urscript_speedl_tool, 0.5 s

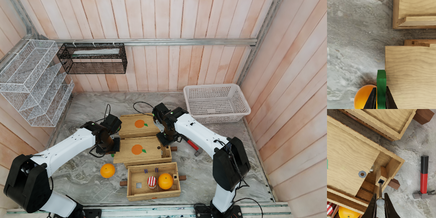R 18 750 411, -10 99 14, 82 0 58, 12. L -248 789 384, -1 98 17, 100 0 9, 11. Camera 882, 0 77 63, 100 0 0

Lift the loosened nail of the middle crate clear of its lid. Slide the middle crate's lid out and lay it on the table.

speedl(in_tool([-0.006, 0.002, 0.010, 0.00, -0.02, 0.00]), a=5) # right
rq_move(242) # right
speedl(in_tool([0.000, 0.000, 0.000, 0.00, 0.00, 0.00]), a=5) # left
rq_move(243) # left
